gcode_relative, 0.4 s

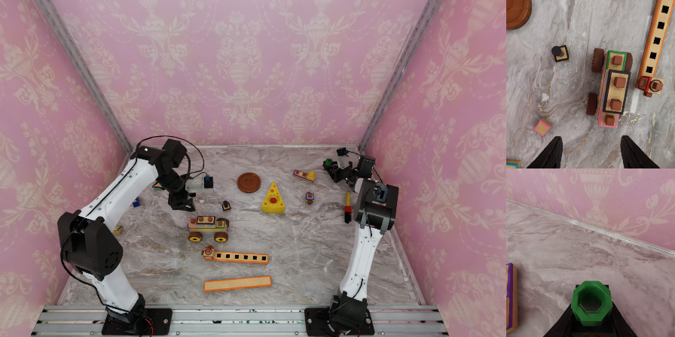R 605 -393 31, 77 52 -36, 55 -84 -3, 29. L 325 158 172, 3 -30 -95, -99 -13 1, 56. Camera -114 -57 872, 64 1 -77, 0 -100 -1

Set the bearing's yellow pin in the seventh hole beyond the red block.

T1 G91 G1 X-50.5 Y16.9 Z14.4 A-7.6 B4.4 C3.6 S18.5
T2 G91 G1 X42.7 Y30.8 Z-15.9 A3.9 B1.6 C12.9 S57.1
